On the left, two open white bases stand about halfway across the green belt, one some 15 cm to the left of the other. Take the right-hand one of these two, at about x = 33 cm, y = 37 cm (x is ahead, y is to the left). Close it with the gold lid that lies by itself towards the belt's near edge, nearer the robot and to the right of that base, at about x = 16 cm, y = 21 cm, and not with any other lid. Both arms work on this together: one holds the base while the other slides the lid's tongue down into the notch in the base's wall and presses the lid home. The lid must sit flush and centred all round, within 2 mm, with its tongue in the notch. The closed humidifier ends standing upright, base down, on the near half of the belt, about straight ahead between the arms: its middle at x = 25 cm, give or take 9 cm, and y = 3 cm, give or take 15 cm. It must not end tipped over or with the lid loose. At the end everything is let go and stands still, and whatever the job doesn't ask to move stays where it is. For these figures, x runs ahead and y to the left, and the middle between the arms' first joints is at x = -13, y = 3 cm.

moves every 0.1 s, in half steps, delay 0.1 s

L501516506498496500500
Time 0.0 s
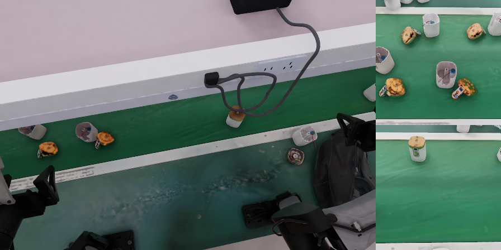C569 R603626308487554583598498517092 L412627272485554583598499518092

L504534511496494499500
L504558519493488497500
L497564524494480499500
L488562528496474501500
L479558533497466504500
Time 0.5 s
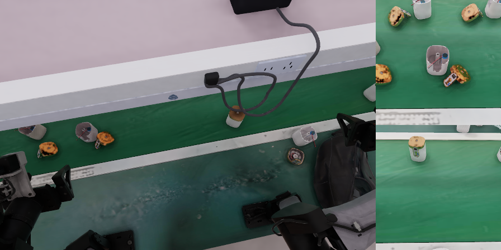C569 R603626308487554583598498517092 L417640275489562577598496518092

L474554538499464504500
L474550542501462504500
L473546554502460502500
L475544566500460502500
L475542575498460500500
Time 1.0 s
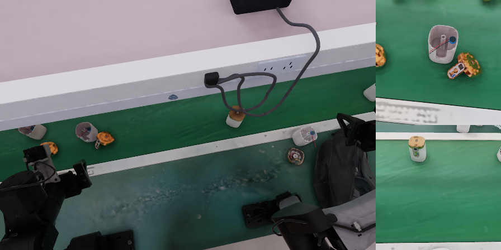C569 R603626308487554583598498517092 L418655282481570569595497530092

L477538579500460500500
L479534579502462500500
L484532582502464500500
L487528579502466500500
L488514573506470499500
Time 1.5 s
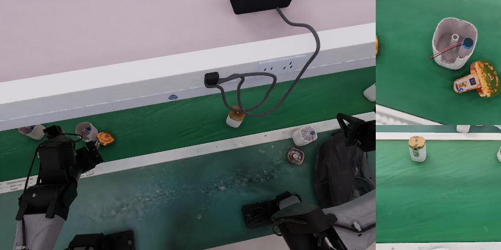C569 R603626308487554583598498517092 L417670294471579554589501546092

L489494569512474500500
L490486563514478501500
L492488553512482502500
L494488544509486504500
L495486538509488504500
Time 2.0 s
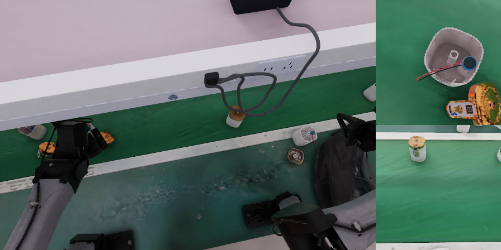C569 R603626308487554583598498517092 L416676303466581548582501557092

L495486536507490503500
L494486533507492503500
L494488533506492503500
L496490532506492503500
L496490532506492503500
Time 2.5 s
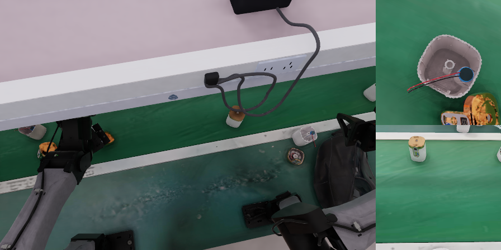C569 R603626308487554583598498517092 L416678306465582545580501560092

L495486526507494503500
L496482522507496503500
L494480519507496505500
L495480517507496505500
L495480517507496505500
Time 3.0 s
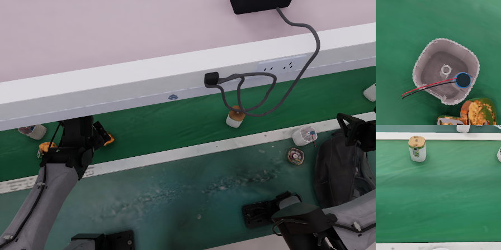C569 R603626308487554583598498517092 L416679308464582545579501561092

L495482515507496505500
L497486514506498503500
L498492510
L499496504
hold
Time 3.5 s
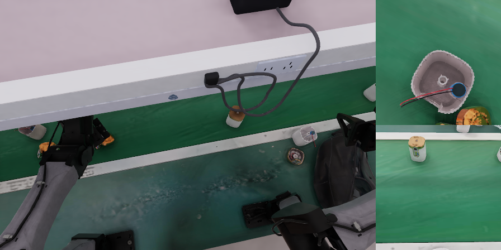C569 R603626308487554583598498517092 L416677310462580546578501562092

hold
hold
L491520515
L482540529
L474556538
L473556535
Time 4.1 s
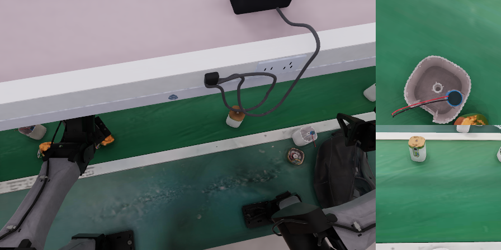C569 R603626308487554583598498517092 L415680312462580546578501563092

L474546530502504500500
L481538523502506498500
L486536518500508498500
L490536508498506498500
L491536502496506497500
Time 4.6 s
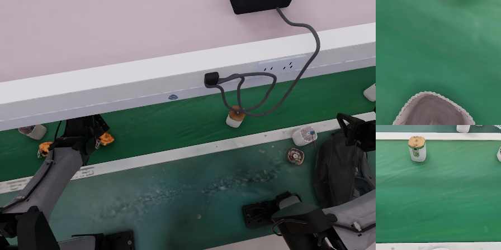C569 R603626308487554583598498517092 L411686319460578548577501563092

L494534499495506495500
L493536497495506495500
L493538495493506495500
L493536497494506497500
L495532493493504497500
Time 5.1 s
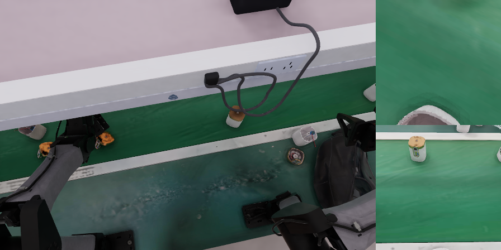C569 R603626308487554583598498517092 L409689321460578549578500563092

L496528491494504497500
L496524487495504495500
L496520487495504495500
L497522485493504497500
L499522484493504497500
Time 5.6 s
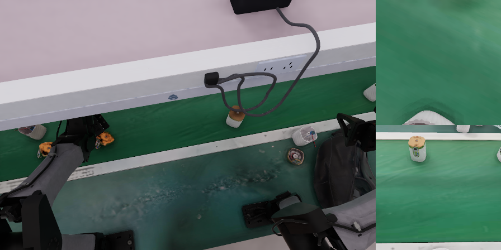C569 R603626308487554583598498517092 L409690322461578549578500563092

L501522486493504497500
L502518488494504497500
L501510494
L501504496
hold
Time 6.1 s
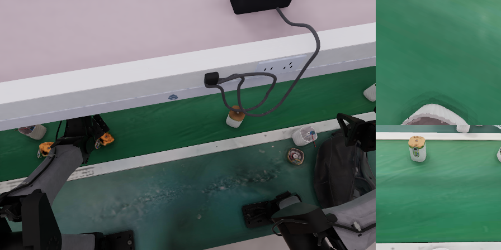C569 R603626308487554583598498517092 L409693320463580547579501561092

hold
hold
L500498500500498500460
L500498500500498500460
L500498500500498500471
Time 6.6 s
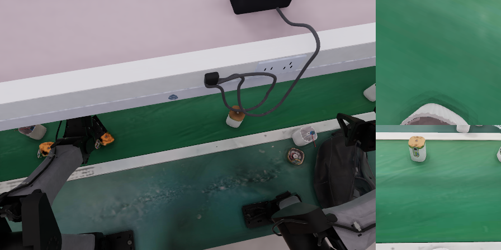C569 R603626308487554583598498517092 L409693320463580547579501561066

L500498500500498500486
L500498500500498500486
L498498500500498500486
R488514500 L498484502500500500490
R476528499500498500500 L496468501500502500490
R457548500502496502500 L495444503500506500490
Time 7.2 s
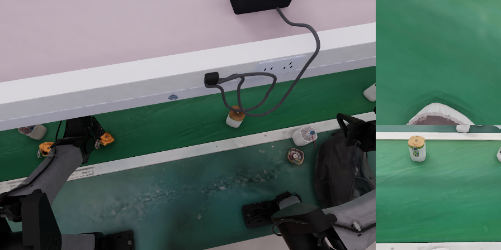C569 R603626308487554583598498517092 L409693320463580547579501561059

R445556500502494500500 L495420507502508500490
R445556502 L496400511504512501490
R449556502504498499500 L506404509506518501490
R452556505504498499500 L517420505504524501490
R454560505504498501500 L527438499500528500490
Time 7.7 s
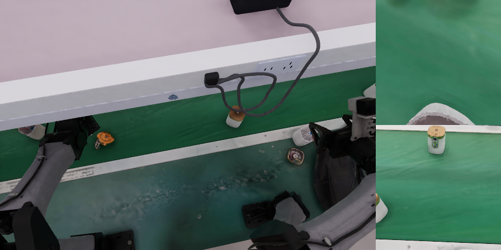C569 R590639307481553583597499523092 L408682322465580549582500558059

R456558508 L535448499500534500490
R456560508504500501500 L544450502502538500490
R456556506504500499500 L550450506504542501490
R456554508506502501500 L556454507506544499490
R453550509506504501500 L560456505506546499490
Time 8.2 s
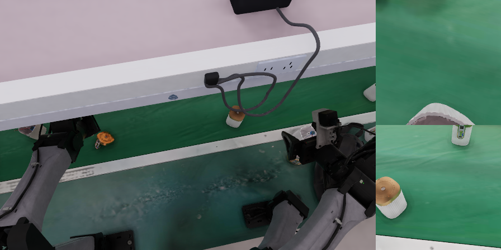C569 R577653307475552582596499529092 L412678321474581552590501543059

R455544510506504501500 L562458506506546499490
R451528511504508501500 L560464503504546499490
R447514510504510501500 L558470503504546499490
R445504512506514499500 L557474503504546499490
R452502515506520501500 L557474503506548499490
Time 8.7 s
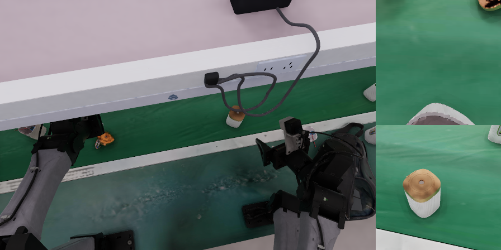C569 R560662305466551579592499540092 L420676322486582556597501522059

R458500518507526503500 L557474503506548499490
R461496523509530504500 L557474503506548499490
R460490527513532505500 L559474501506548499490
R459484531515534507500 L559474501507548497490
R457486534513534509500 L559476501507548497490
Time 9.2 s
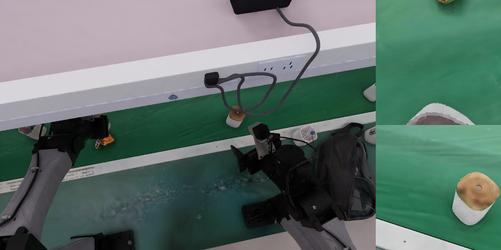C569 R542666302461553575588498547092 L426677322500582557600501499059

R451486533515534509500 L558476503507548497490
R445480534516530511500 L560476503507550497490
R439476531518526514500 L560478505507550497490
R435470530519524518500 L560478507507550497490
R425462528521522520500 L560480507505550497490
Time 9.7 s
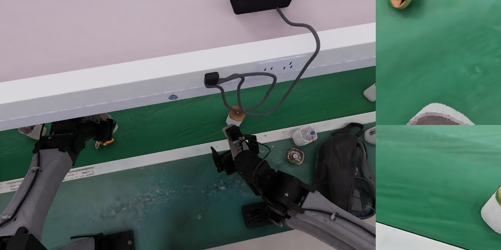C569 R528672303466557575589495545092 L433676322513581556597500476059

R419454527520518522500 L560484507505548497490
R411448528519516526500 L562484504503550496490
R409448527519516526500 L562486504503550494490
R410448525519514526500 L560484503503548494490
R420452523518514524500 L565486500503554494490
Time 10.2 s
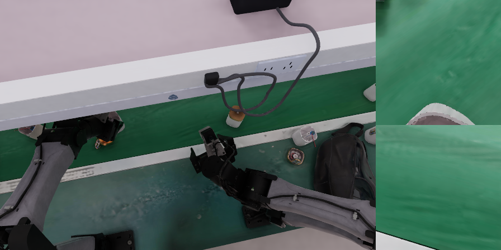C569 R512675303466556576589493545092 L440676323526581552589501454059

R431454521516514523500 L571488499503560494490
R455454520514514521500 L578496499501564494490
R474456519513512519500 L578504495501566494490
R488460518511512516500 L579516491501568494490
R491462517510512514500 L578522488502568492490
